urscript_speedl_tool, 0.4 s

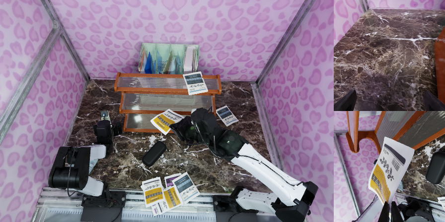R 20 662 333, -69 54 48, 42 84 -35, 4. L -328 912 481, -22 53 82, 97 9 21, 90. Camera 973, -1 85 53, 100 1 0

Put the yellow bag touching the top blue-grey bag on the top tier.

speedl(in_tool([0.057, -0.132, 0.001, -0.02, 0.58, 0.38]), a=5) # right
rq_move(255) # right
speedl(in_tool([0.000, 0.000, 0.000, 0.00, 0.00, 0.00]), a=5) # left
rq_move(0) # left
